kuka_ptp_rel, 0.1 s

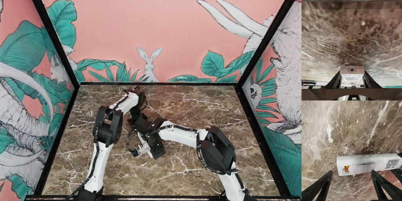R joints 56 124 96 -57 3 -66, 254 49 37, 9 5 -99, 85 51 10, 89. L joints -24 139 114 -80 15 -49, 364 120 17, -33 -16 -93, 51 -86 -3, 48. Camera -109 61 881, 63 0 -78, 1 -100 0

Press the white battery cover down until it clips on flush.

R: PTP_REL {A1 0.02, A2 0.05, A3 -0.17, A4 0.24, A5 0.02, A6 0.00}
R: GRIP(88.3)
L: GRIP(29.9)
